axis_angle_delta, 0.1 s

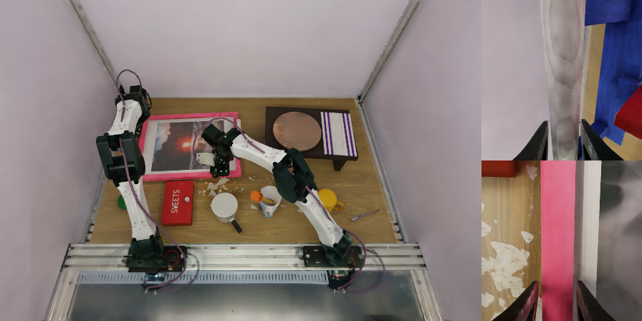R 314 117 32, -3 33 -94, 100 5 -1, 21. L 433 493 120, -3 70 -71, 3 -71 -70, 16. Camera -173 16 950, 51 0 -86, 0 -100 0

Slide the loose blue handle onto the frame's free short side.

right position: 0.2 0.5 1.3; rotation: 0.84 0.51 -0.18 2.9; gripper: 1.0
left position: 0.2 0.4 -2.1; rotation: 0.16 0.99 -0.01 2.5; gripper: 0.0
